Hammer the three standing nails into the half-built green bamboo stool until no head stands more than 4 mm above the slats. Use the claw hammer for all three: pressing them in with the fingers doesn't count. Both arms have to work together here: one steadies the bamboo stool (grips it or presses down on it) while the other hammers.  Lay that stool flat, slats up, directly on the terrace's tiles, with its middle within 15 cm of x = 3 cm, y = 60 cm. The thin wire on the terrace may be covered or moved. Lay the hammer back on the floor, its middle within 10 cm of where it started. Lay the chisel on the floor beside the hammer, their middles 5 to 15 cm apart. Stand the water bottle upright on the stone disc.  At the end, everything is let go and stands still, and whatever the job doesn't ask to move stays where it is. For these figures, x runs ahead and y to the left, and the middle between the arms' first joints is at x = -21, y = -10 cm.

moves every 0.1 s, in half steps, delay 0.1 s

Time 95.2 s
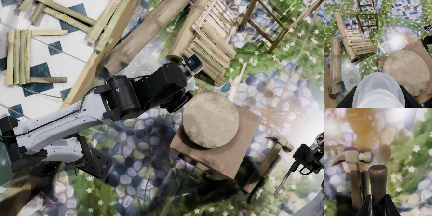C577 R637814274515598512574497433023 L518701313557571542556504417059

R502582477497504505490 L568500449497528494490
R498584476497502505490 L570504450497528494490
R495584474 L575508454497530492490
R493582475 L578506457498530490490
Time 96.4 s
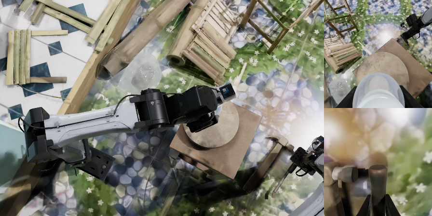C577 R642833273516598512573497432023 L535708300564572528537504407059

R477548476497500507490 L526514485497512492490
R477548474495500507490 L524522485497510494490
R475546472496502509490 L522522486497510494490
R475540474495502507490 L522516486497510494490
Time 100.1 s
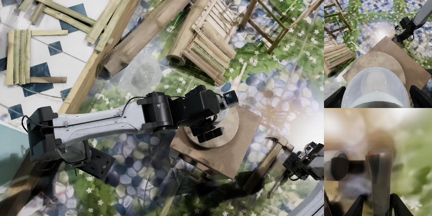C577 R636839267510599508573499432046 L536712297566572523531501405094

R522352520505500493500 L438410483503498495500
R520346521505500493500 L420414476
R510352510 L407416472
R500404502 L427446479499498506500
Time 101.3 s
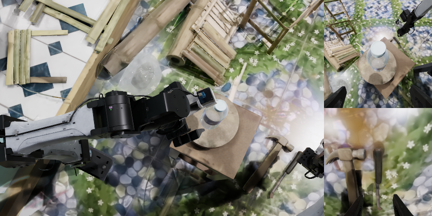C577 R639811270512599510573498432046 L521692293568569524532502405094

R505494503
R505494505
R503494506
R505494505
R505494503
R505496503
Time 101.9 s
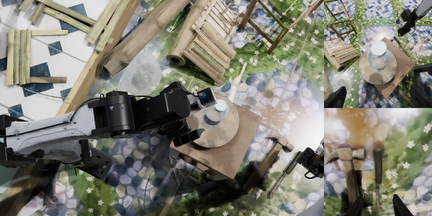C577 R639811270512599511573498432046 L521692293567570525532502405094

R502498502
hold
hold
hold
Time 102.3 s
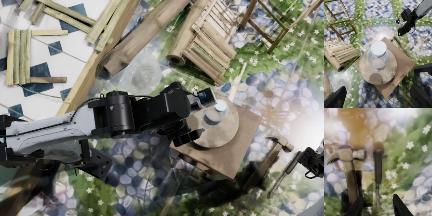C577 R639810270512599511573498432046 L521692293567570525532502405094

hold
hold
hold
hold
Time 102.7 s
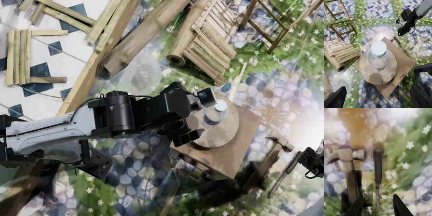C577 R639810270512599511573498432046 L521692293567570525532502405094

hold
hold
hold
hold
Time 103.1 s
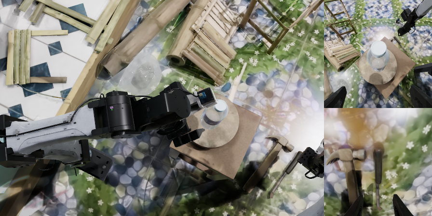C577 R639810270512599511573498432046 L521692293567570525532502405094

hold
hold
hold
hold
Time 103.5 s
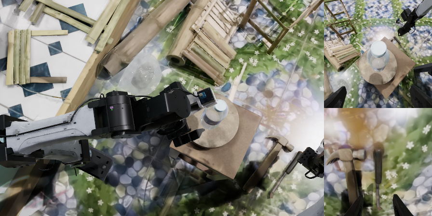C577 R639810270512599511573498432046 L521692293567570525532502405094

done
